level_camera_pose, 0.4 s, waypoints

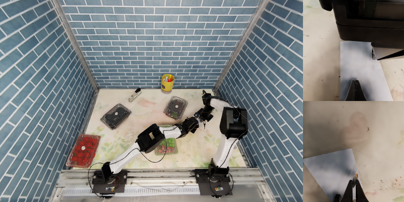R 399 847 499, 1 100 -2, 66 -3 -75, 4. L 336 860 486, 59 53 61, 73 -4 -68, 0. Camera 874, 1 77 63, 100 -1 0
R600712375501600498566497425004 L584715371559553561573496432000

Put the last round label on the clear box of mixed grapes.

R599708376501600500566500424000 L584708371561552560573494431000
